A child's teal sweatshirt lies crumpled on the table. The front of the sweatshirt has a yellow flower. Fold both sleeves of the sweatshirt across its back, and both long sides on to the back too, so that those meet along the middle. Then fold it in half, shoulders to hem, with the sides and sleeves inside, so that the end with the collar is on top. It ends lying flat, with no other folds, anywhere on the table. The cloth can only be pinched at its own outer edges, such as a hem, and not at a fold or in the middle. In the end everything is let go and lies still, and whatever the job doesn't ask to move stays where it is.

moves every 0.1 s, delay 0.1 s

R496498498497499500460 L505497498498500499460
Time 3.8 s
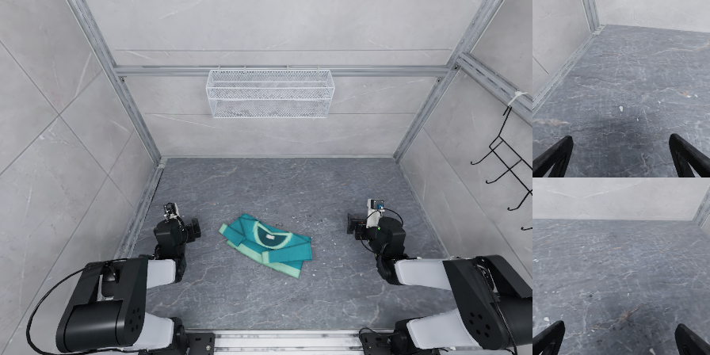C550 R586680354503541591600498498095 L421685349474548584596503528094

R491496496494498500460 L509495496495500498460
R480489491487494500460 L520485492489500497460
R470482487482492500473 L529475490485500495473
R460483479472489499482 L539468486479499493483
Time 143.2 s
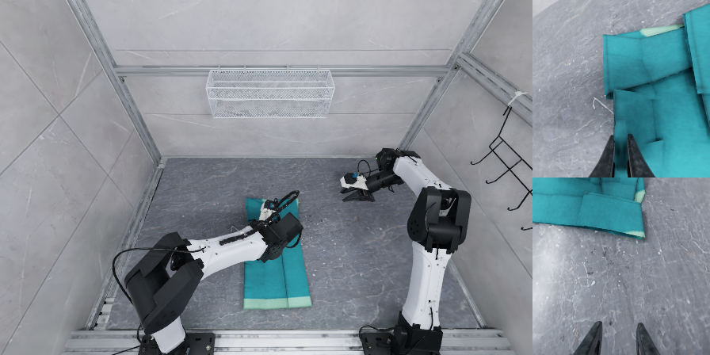C550 R570677371429571504493488599029 L490679338471572563591540496011

L526482503506496519490
L525489503506497518490
L525494503507497517490
L522503503507498514490
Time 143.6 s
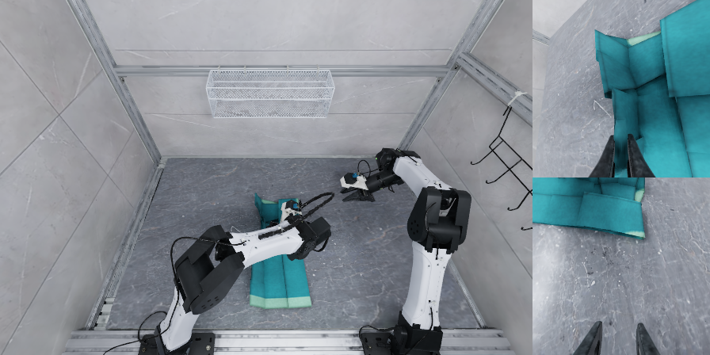C550 R570677371429571504493488599029 L502678338457565563582558495011

L520509503507498512490
L515515503506498507490
L514519504507498504490
L510516504507499501490
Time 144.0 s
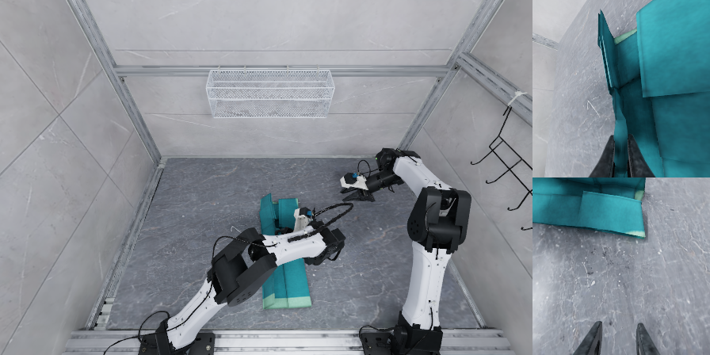C550 R570678371429571504493488599029 L509686338449559562573568496011

L510512505507499499490
L508503505506500497490
L508499505506499495490
L508498504505499495490
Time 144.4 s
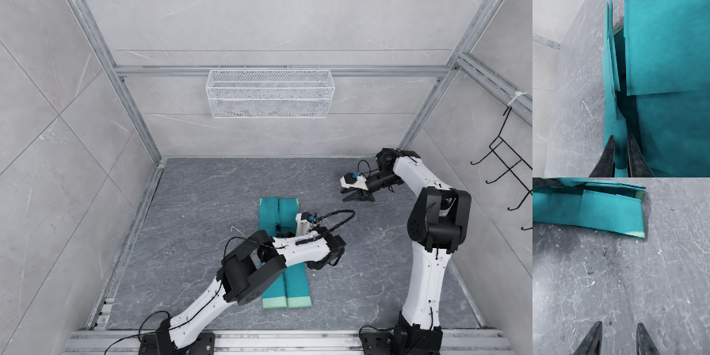C550 R570678371429571504493488599029 L509691338446556563570571497011

L508498504505499495490
L508498504504500495490
L507498504504500496490
L507498503504500496490
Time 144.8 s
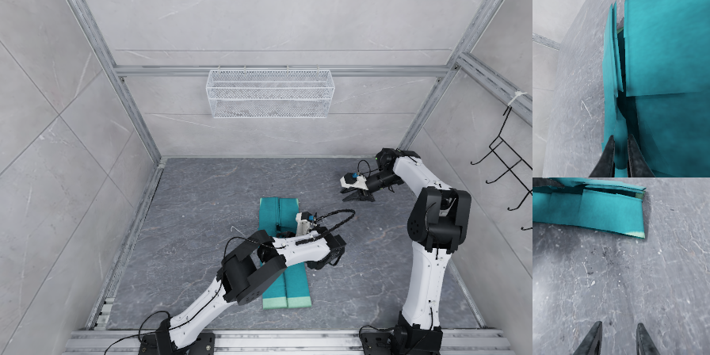C550 R570678371429571504493488599029 L510691338447555564571570498011

L505499503503500497490
L504499502502500497490
L502499502
hold
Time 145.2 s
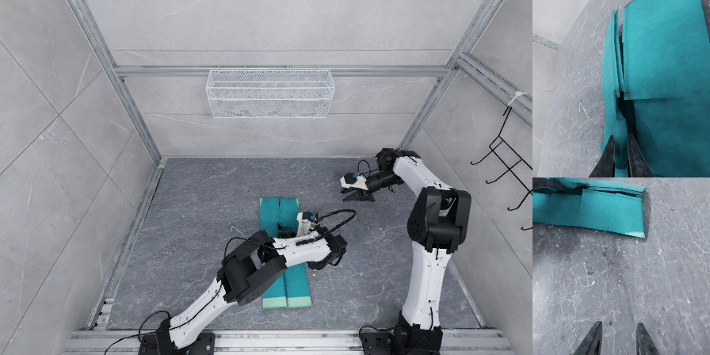C550 R570678371429571504493488599029 L511691339448555565573569500011

hold
hold
hold
hold
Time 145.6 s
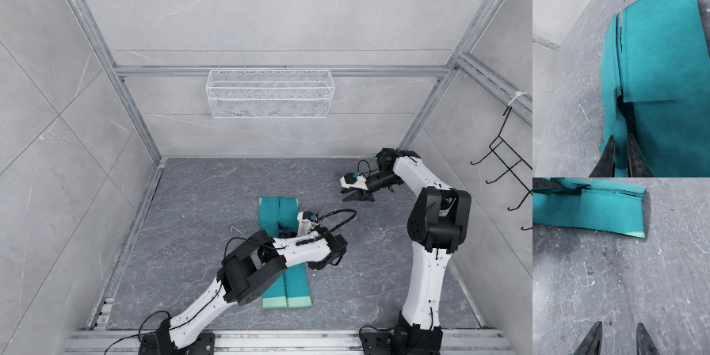C550 R570678371429571504493488599029 L512691339449555566573568500011

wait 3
L499500499499500500520
L499500499499500500520
L499499499499500500516
L499498499
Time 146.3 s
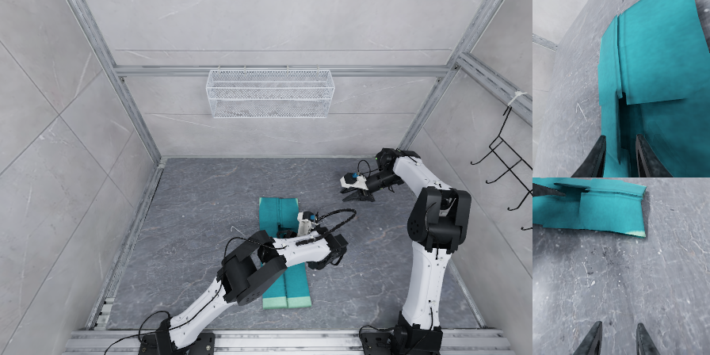C550 R570678371429571504493488599029 L512691339449556566574567500030

L498498499
L498498499
L498497499
L499496500
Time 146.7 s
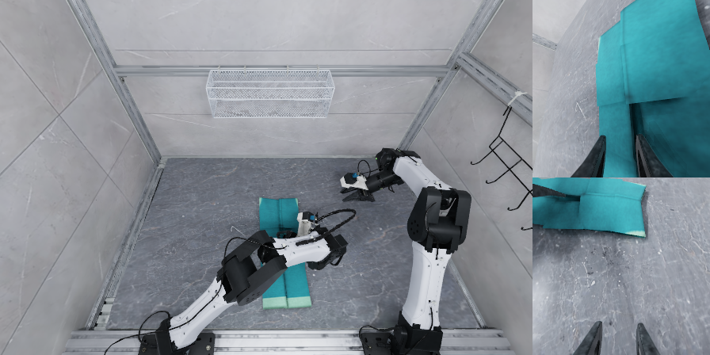C550 R570678371429571504493488599029 L512691339449556565574567500030

L502491499
L504487498
L507476498
L511466498501501499500
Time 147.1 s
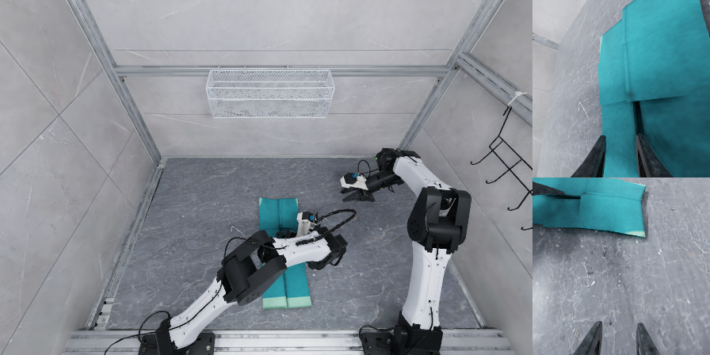C550 R570678371429571504493488599029 L511690339448556565573569499030

L507463503500506497500
L502464507498511496500
L494474518495521493500
L495485529493528490500
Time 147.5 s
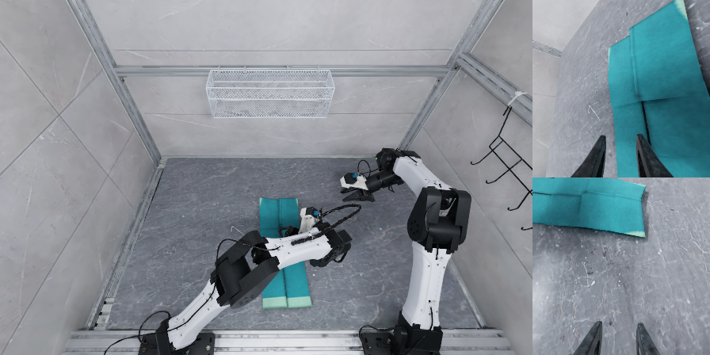C550 R570678371429571504493488599029 L512681338454558567574567493030

L495499540491535487500
L505504548492540483500
R495501501 L514505549492546481500
R489502502 L520501549494549479500
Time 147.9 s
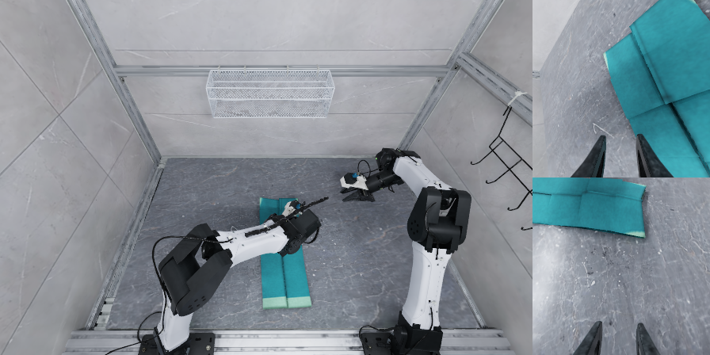C550 R570678371429571504493488599029 L500682346476571566573558464030

R474505505 L523496549495552478500
R460507508500499500500 L522493546496553477500
R443508512 L520491543496554477500
R436509515 L519492539496554477500
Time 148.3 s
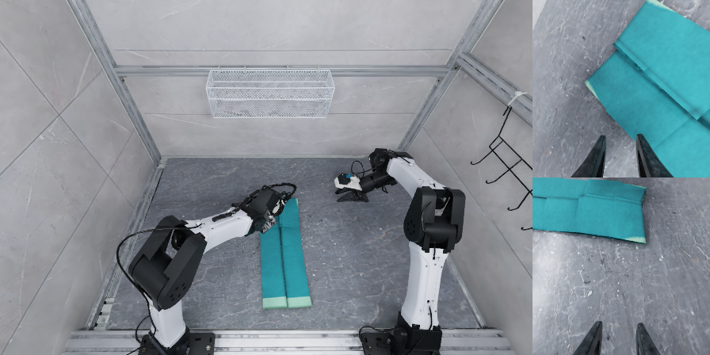C550 R563679372429571502492488599029 L496686359514582555561537430030

R434513518501501499500 L519493539496553478500
R436517520 L516498536495553479500
R442519522500503499500 L512502525494549481500
R448516523501504499500 L509503517494544482500
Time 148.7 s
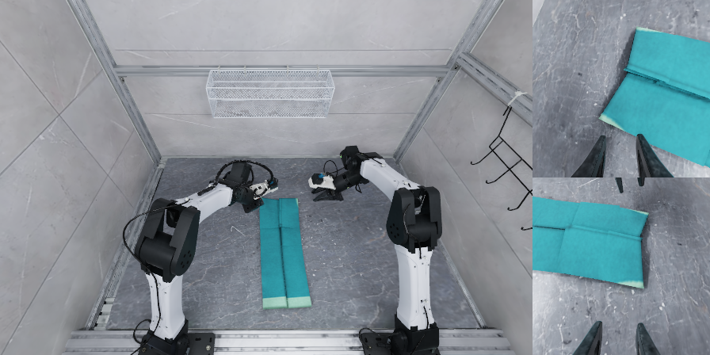C550 R541682374430571500488489599029 L494685374548580535532521408030

R462511521502504499500 L509502505495535485500
R473507517502504499500 L510501498496527487500
R485504514502503500500 L511500492497519490500
R493503512 L511499494498512492500
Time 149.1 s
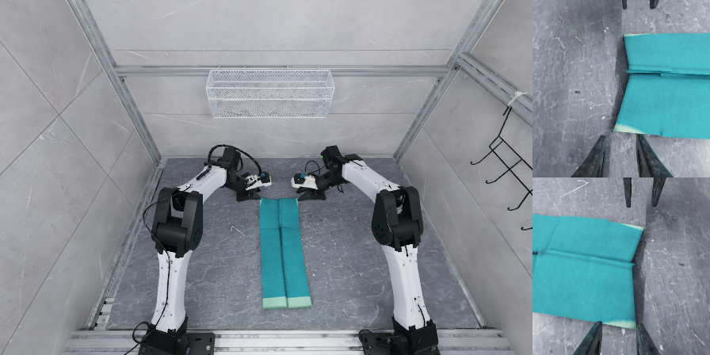C550 R529685377430572500489489599029 L493687379563576514506514401030

R496503510 L510500497499508493500
R496504509 L509501501500505493500
R496504508 L509502503501504494500
R496504508 L508502504501503494500
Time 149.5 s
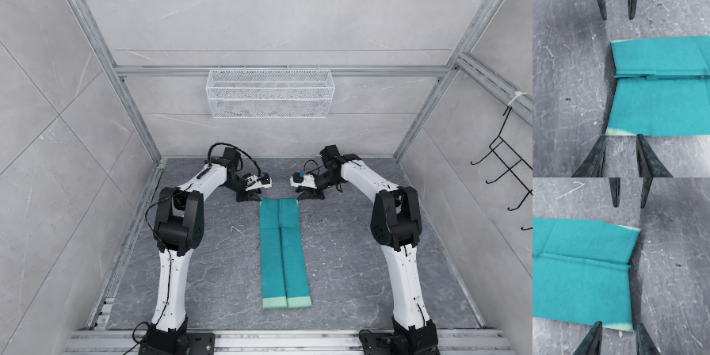C550 R529685378430572501490489599029 L494686377565575509500511401030

R497503506 L507502505501503495500
R497502504 L505499505502502496500
R497500502 L503497505502501497500
R498499501 L501496503
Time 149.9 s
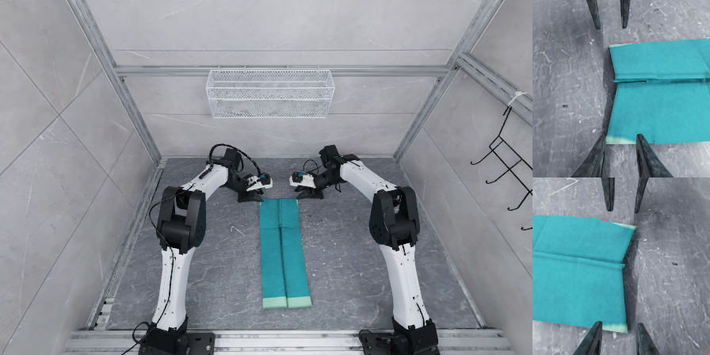C550 R528686380430572502491488599029 L496687377568573506498511401030

L500497502
L499498502
L498499502
L498499501
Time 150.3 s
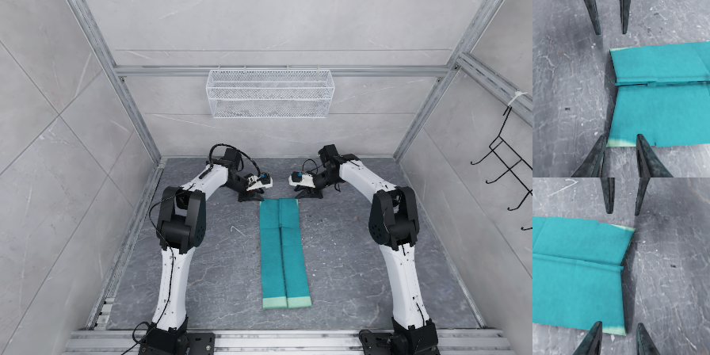C550 R528685380430572503491487599029 L496687378569572507498512401030

hold
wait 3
R496504499 L506503503
R491508499 L511507505
R489513500 L514512507
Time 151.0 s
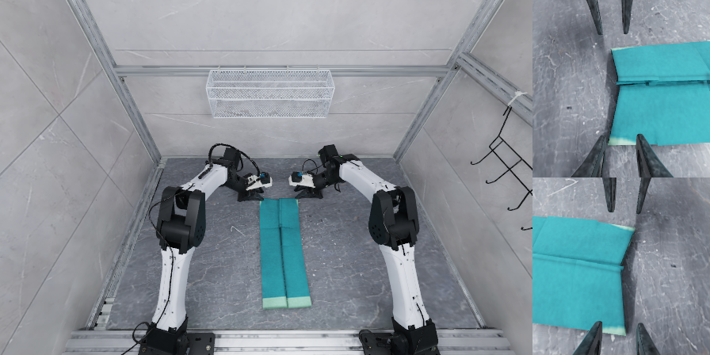C550 R528686380430572503491487599029 L496686379570571508498513401030

R489516499 L513519505
R493517500499501500500 L512522502
R496515500 L510520501
R497513499 L508515502
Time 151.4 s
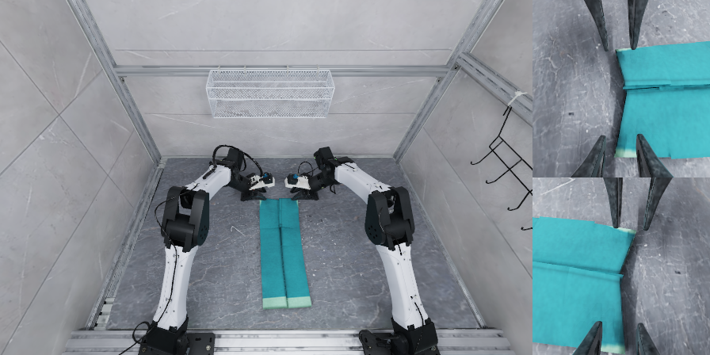C550 R524689380430571503491487599029 L499690380570571508498513401030

R498514499 L506513503
R498514498 L505513502
R499515498 L504515501
R500514497 L504515500
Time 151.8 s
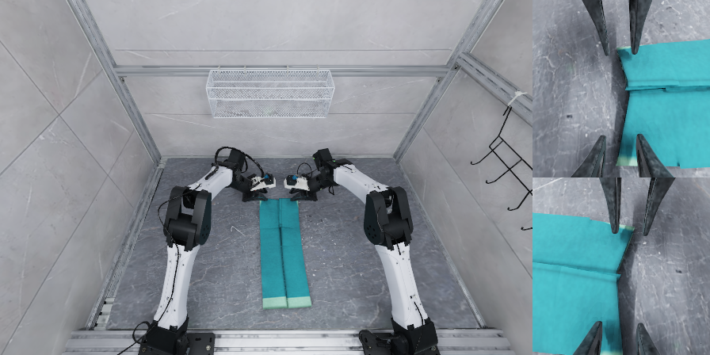C550 R524691381430571504491487599029 L499692382570571508498514401030

R500511497498500500495 L503514499499499502495
R500509497498500500495 L503511498499499502495
R500507496498500500495 L503510497499499502495
R500505497499500500495 L503511496498499502495
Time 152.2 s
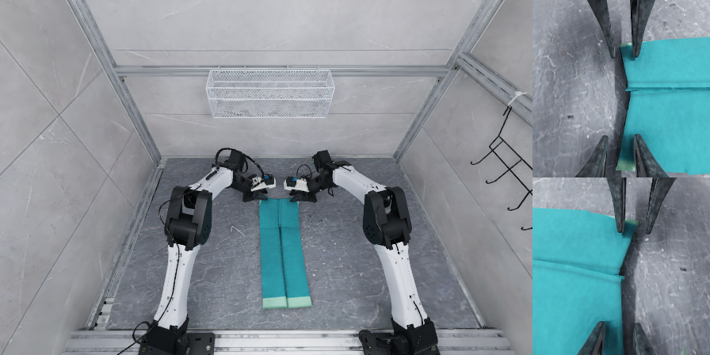C550 R524693381430571503491487599025 L500693383570570509498515401025

R500504497499500500495 L502511495497499502495
R500504497499500500495 L501511494497499502495
R500504497499500500495 L499510496497499502495
R500503497499500500495 L498508497498500502495
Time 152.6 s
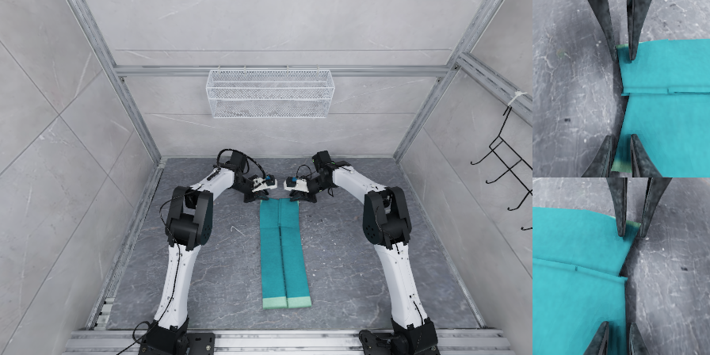C550 R524694381430571503492487599018 L501694382570571509498514401018

R500502496498500500495 L498505499499500502495
R500502496498500499495 L499504499499500501495
R500501496498500499495 L499503499499500501495
R500501497499500499495 L499501499499500500495
